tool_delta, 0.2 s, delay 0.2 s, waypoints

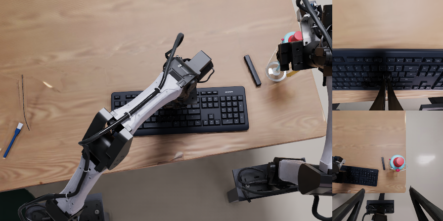R 320 874 410, -7 88 47, 99 -1 17, 92. L 30 1133 366, -1 100 5, 100 1 6, 2. Camera 1185, 0 96 29, 100 0 0

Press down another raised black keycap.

R500500500 L496500504501499500501
